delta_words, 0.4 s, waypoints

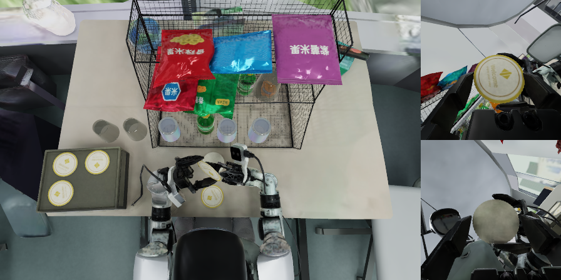R 0 625 86, -73 -68 2, -64 69 35, 81. L -12 620 86, 87 -47 16, 47 68 -57, 78. Camera 843, -1 96 26, 100 1 0

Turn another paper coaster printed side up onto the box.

R right 40 down 19 away 13 tipaway 4 cw 5 tipright 8 open 1 L left 44 up 1 near 10 tipnear 8 ccw 5 tipleft 1 close 12
